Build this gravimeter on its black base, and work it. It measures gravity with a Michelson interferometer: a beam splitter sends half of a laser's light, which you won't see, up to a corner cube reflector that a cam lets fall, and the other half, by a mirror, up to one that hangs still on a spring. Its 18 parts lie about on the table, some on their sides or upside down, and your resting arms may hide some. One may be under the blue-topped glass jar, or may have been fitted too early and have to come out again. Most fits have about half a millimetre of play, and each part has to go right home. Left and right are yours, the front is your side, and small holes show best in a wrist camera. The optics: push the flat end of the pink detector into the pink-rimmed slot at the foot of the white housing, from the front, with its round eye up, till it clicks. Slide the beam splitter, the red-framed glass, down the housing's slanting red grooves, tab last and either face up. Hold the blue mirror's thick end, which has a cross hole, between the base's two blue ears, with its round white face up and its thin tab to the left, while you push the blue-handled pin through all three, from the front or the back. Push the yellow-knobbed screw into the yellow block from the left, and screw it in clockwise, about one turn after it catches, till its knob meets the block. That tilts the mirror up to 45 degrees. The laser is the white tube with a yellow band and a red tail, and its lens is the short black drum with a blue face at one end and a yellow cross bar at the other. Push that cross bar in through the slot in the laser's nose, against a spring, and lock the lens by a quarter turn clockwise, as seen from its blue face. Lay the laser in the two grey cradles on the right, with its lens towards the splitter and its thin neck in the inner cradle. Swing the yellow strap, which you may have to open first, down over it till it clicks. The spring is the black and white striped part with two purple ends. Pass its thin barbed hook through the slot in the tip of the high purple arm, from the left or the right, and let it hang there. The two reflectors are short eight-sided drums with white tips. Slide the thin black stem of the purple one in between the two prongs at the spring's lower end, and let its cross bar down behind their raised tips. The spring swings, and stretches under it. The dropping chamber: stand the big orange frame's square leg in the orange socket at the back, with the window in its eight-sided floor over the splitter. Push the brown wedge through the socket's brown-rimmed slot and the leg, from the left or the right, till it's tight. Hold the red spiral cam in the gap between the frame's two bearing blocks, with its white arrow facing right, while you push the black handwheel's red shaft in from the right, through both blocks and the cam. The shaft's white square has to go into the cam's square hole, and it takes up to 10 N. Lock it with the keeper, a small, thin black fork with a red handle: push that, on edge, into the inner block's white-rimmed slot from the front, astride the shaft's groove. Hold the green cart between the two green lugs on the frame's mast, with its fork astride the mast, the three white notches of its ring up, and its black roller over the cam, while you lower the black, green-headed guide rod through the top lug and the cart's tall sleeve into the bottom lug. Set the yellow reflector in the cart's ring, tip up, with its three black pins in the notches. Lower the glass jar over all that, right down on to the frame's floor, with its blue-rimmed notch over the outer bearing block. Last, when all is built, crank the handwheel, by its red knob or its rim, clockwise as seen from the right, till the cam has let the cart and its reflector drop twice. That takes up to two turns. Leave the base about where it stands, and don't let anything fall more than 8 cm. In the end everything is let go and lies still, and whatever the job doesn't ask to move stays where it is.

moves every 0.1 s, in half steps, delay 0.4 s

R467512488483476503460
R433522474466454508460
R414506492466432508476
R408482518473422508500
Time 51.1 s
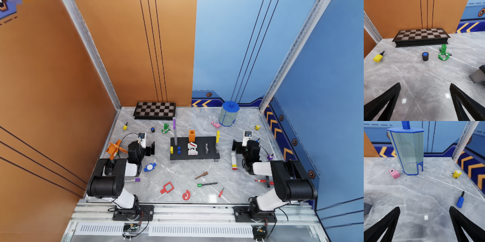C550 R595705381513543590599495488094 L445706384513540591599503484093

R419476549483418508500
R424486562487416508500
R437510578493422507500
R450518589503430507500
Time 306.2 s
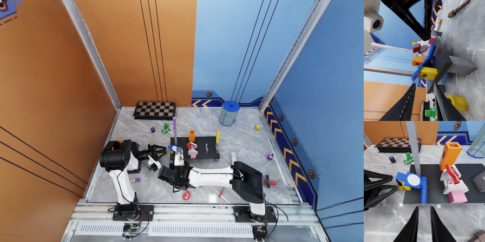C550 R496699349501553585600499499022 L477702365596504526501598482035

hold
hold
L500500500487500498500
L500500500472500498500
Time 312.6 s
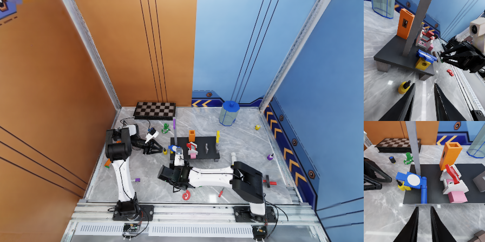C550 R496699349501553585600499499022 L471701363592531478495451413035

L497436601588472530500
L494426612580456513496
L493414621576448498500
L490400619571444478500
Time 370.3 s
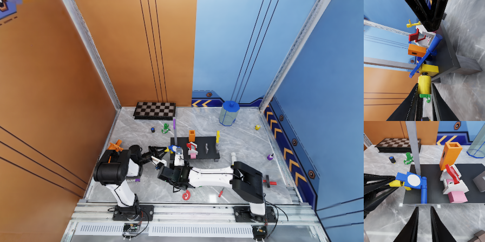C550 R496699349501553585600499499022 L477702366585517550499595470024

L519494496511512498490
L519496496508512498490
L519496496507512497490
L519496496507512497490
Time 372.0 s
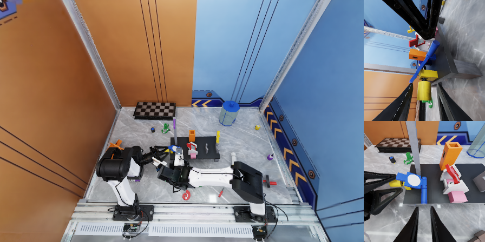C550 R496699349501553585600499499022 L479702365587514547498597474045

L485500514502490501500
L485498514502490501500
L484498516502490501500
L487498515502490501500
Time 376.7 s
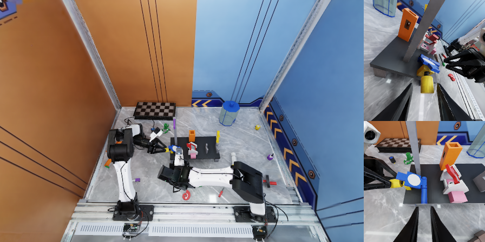C550 R496699349501553585600499499022 L476702366594530481500446416046

L502498494492498497500
L501498496
hold
hold
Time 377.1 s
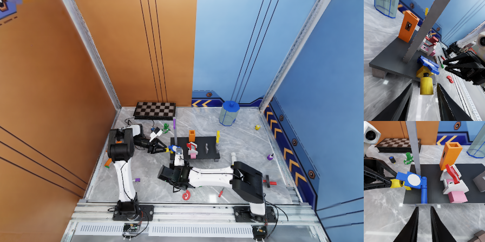C550 R496699349501553585600499499022 L476701366595526482500442418046

hold
hold
hold
hold
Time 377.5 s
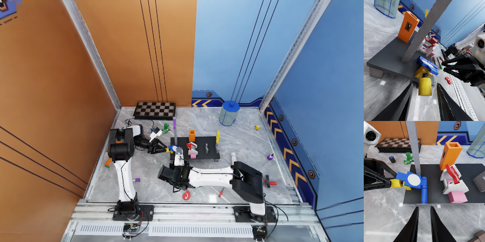C550 R496699349501553585600499499022 L477701365595525482500440420046

L498500499499502502500
L497502498
L498502499497502501494
L498502499499502502494
L498502499499502502488
L500502500500502500488
L500504500500502500488
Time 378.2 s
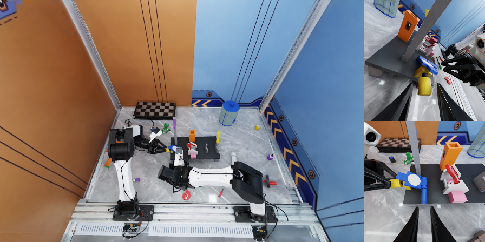C550 R496699349501553585600499499022 L477701365595524482500439421045

L500504500502502501488
L499504502502502501488
L499504502502502501488
L499504502502502501494
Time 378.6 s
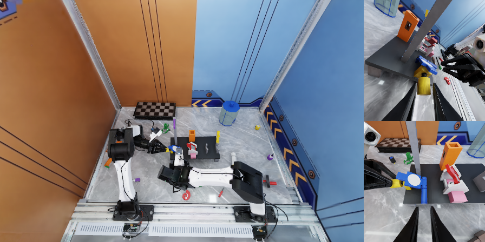C550 R496699349501553585600499499022 L476701365595524482500439421029

L499504502502500501494
L500504500502500501494
L500504500502500501504
hold
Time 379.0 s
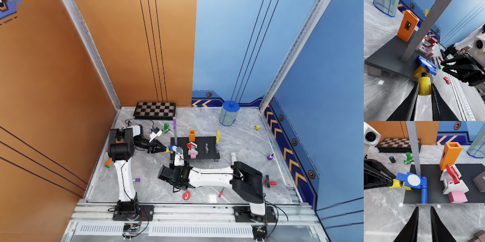C550 R496699349501553585600499499022 L476701365595524481500438421024

hold
hold
hold
hold
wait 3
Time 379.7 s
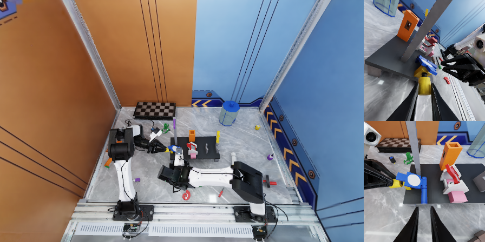C550 R496699349501553585600499499022 L476701365595524481500438421024

L507498497
L512496496501504498500
L511502502511504498500
L508506510523502498500
L507512514530502498500
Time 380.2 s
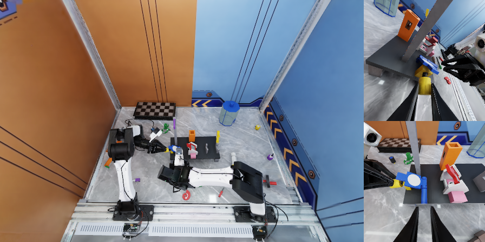C550 R496699349501553585600499499022 L476701365595524481500438421023

L508514520546502500500
L508518524560504500500
L508514527575504500500
L507514529588506502500
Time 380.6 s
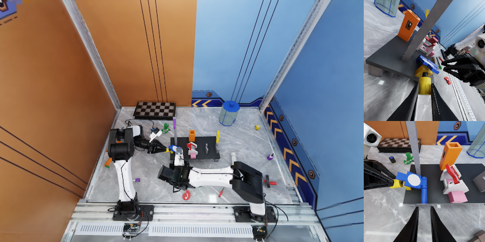C550 R496699349501553585600499499022 L476702365595524482500439421023

L509510530599508504500
L508508532605508506500
L509506533606510507500
L508502534606508507500
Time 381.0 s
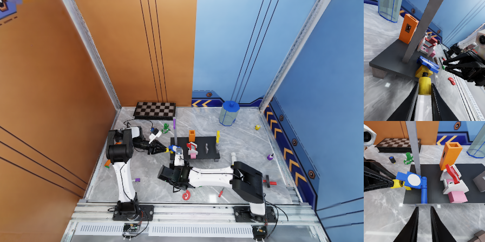C550 R496699349501553585600499499022 L476702365596525488502448414024

L508498534605508506500
L508494534604508507500
L507490536604506507500
L504486537605506508500
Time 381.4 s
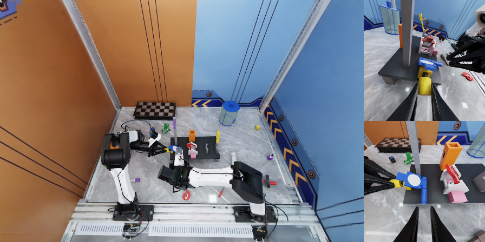C550 R496699349501553585600499499022 L476702365596528497503480402024

L504482537608504508500
L504476537608504508500
L505472535606504507500
L505466535601502508500
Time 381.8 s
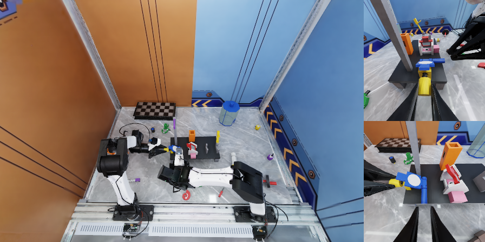C550 R496699349501553585600499499022 L477702365596528507503514401023

L505460532601502508500
L506454531604500507500
L505446528606502507500
L505440525609500506500
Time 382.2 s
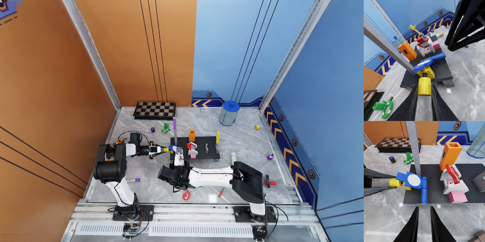C550 R496699349501553585600499499022 L477702365596524516502551414023

L507438519606502504500
L507434514604502503500
L508442513587506500500
L509448508573508499500
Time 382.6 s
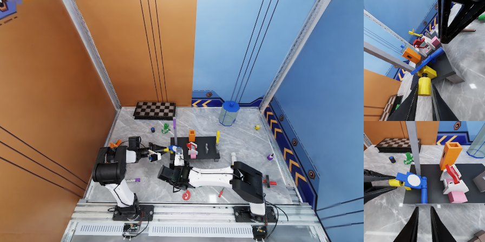C550 R496699349501553585600499499022 L477702365595519524501577436023

L511454505562508498500
L511456505552508499500
L511462502542508499500
L512470501532508500500
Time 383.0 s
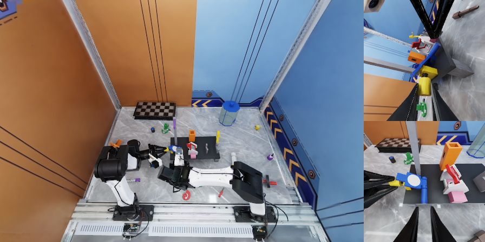C550 R496699349501553585600499499022 L477702365594513531500593463023

L510478499527508499500
L511484498523508498500
L511490498516508498500
L511498495508508498500
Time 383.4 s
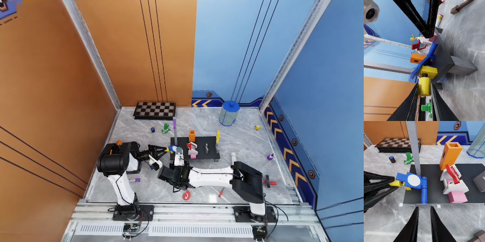C550 R496699349501553585600499499022 L477702365594509532500597475023

L511498495506506499500
L511498495503506499500
L511498495501506498500
L511498495501506498500
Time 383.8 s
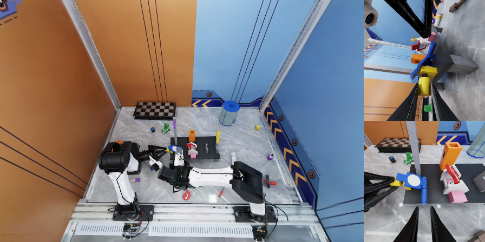C550 R496699349501553585600499499022 L477702366595507532500598481023

L511498495501506498500
L511496495501506498500
L511498495500506500500
L511498495500506500500
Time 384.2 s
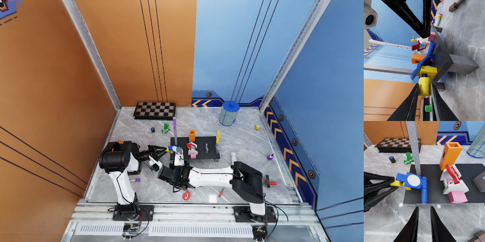C550 R496699349501553585600499499022 L477702366595506532500598482023

L511498495500506500500
L504498501498502499521
L497498505497500501521
L493498507497498501513
L491496510
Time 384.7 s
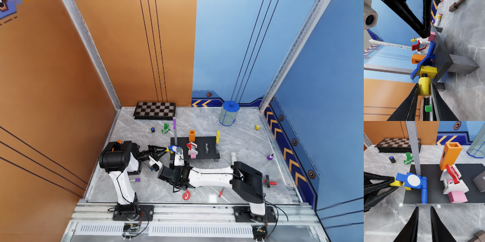C550 R496699349501553585600499499022 L477702366595506532500598482023

L493492507
L494488508
L492488509507498500500
L492488509507498500500
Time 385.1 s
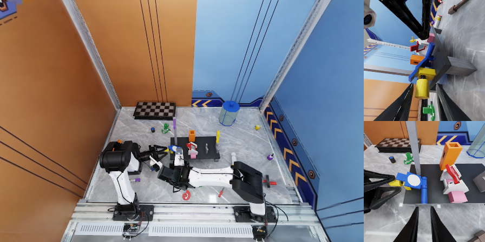C550 R496699349501553585600499499022 L478703365595507531500598479043

L494512498481498499500
L495536489452498499500
L496546478428498500500
L497548472415500498500
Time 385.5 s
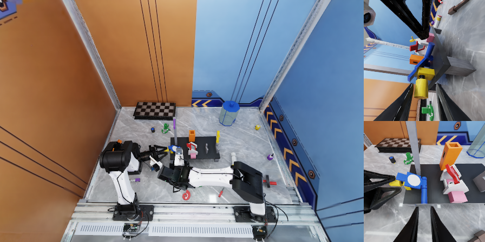C550 R496699349501553585600499499022 L478703365595507530500598478043

L500536468409498499500
L500532464405498498500
L500522464405498501500
L499516466407498502500
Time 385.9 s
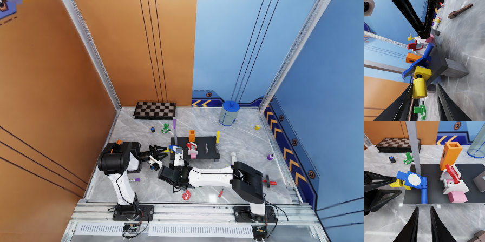C550 R496699349501553585600499499022 L478705364595512529500593462043

L500512468408498503500
L500506468411498503500
L500502471412500501500
L502496472415500501500
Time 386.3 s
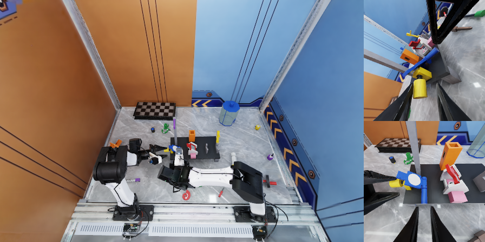C550 R496699349501553585600499499022 L478704363595520522500575434043

L501496474415500501500
L502504472412500501500
L501508474408500501500
L501504474408500501500
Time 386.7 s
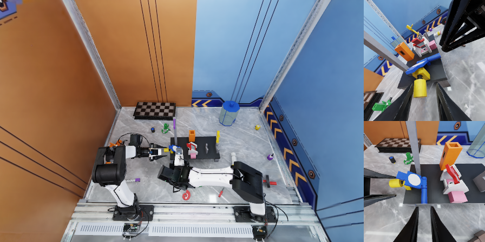C550 R496699349501553585600499499022 L477702363595527514500546411043

L501502477408500501500
L501498477408500501500
L501498477409500499500
L502498479409502499500
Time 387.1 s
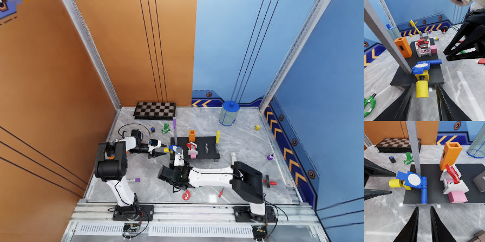C550 R496699349501553585600499499022 L477699363595531505500514401043

L501504484415502501500
L502508489422502501500
L502512489437502501500
L503516492447502500500
